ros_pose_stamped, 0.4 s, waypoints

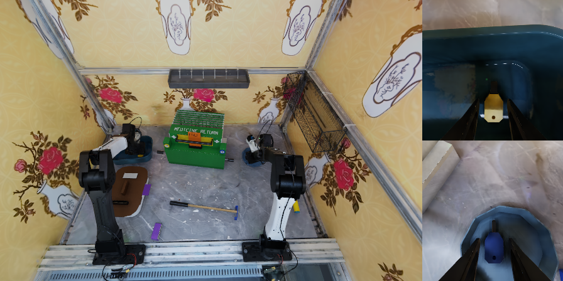R 477 -311 22, 53 20 -83, 34 -94 0, 47. L 522 335 25, 41 1 -91, 4 -100 0, 45. Camera -130 -64 895, 64 -2 -77, -2 -100 1
right_pose: {position: {x: 0.4767, y: -0.3113, z: 0.0223}, orientation: {x: -0.941, y: -0.166, z: -0.288, w: 0.053}}
right_gripper: {position: 0.0466}
left_pose: {position: {x: 0.5219, y: 0.3346, z: 0.0250}, orientation: {x: -0.977, y: -0.018, z: -0.211, w: 0.002}}
left_gripper: {position: 0.0446}

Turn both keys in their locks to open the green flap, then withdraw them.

right_pose: {position: {x: 0.4761, y: -0.3112, z: 0.0197}, orientation: {x: -0.941, y: -0.164, z: -0.293, w: 0.052}}
right_gripper: {position: 0.0464}
left_pose: {position: {x: 0.5221, y: 0.3348, z: 0.0200}, orientation: {x: -0.977, y: -0.016, z: -0.214, w: 0.001}}
left_gripper: {position: 0.0443}
